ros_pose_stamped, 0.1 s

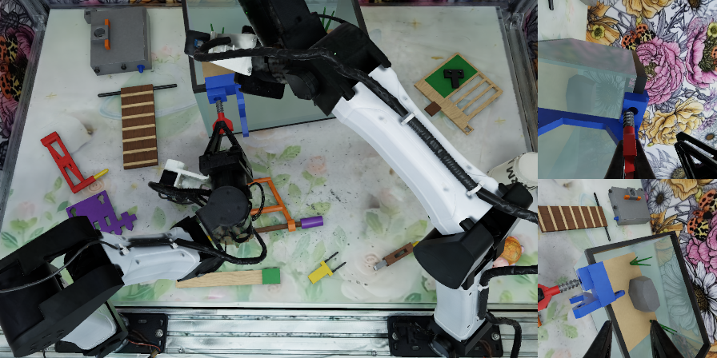R 404 54 286, 54 46 -70, 83 -18 52, 34. L 331 96 184, 99 15 0, -3 19 98, 9. Camera -1 3 844, 34 2 -94, 1 -100 -2
right_pose: {position: {x: 0.4040, y: 0.0543, z: 0.2855}, orientation: {x: 0.666, y: 0.640, z: 0.384, w: 0.023}}
right_gripper: {position: 0.0345}
left_pose: {position: {x: 0.3310, y: 0.0965, z: 0.1837}, orientation: {x: 0.408, y: 0.579, z: 0.491, w: 0.507}}
left_gripper: {position: 0.0085}

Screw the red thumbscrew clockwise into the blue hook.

right_pose: {position: {x: 0.4040, y: 0.0543, z: 0.2854}, orientation: {x: 0.666, y: 0.640, z: 0.383, w: 0.023}}
right_gripper: {position: 0.0347}
left_pose: {position: {x: 0.3309, y: 0.0953, z: 0.1873}, orientation: {x: 0.404, y: 0.579, z: 0.487, w: 0.515}}
left_gripper: {position: 0.0000}
